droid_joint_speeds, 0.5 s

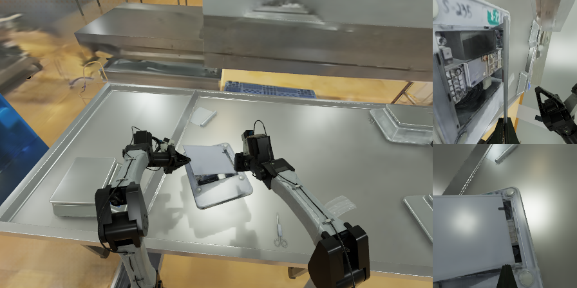R joints 24 101 88 -29 -2 14, 454 -20 233, 67 33 -67, 27 -94 -19, 0. L joints 15 112 91 -49 65 -24, 444 188 209, 37 -84 -39, 19 -35 92, 4. Camera -41 45 851, 67 4 -74, 9 -100 2

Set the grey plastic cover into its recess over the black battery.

[0.01, 0.02, 0.00, 0.01, 0.01, 0.01, 1.00, 0.00, -0.01, -0.02, 0.03, 0.01, -0.02, 1.00]
